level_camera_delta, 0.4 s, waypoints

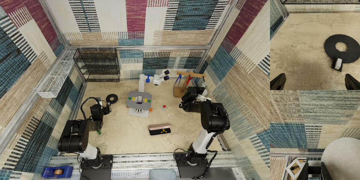R 512 679 556, 86 2 51, 1 100 -5, 20. L -286 802 488, -18 46 87, 98 9 16, 93. Camera 884, -1 77 63, 100 1 0

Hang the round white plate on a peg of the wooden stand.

R500486504506501501488 L500500500
